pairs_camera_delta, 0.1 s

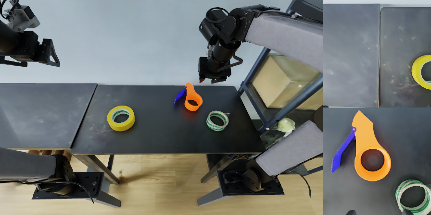R 175 -107 547, -1 34 94, 100 8 -2, 45. L -360 -134 417, -4 21 98, 100 0 4, 92. Camera 551, 2 -62 -78

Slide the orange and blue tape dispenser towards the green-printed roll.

R: position x=-14 y=+6 z=+20 rotation rx=-0.8 ry=+1.8 rz=+0.5 grip=-1
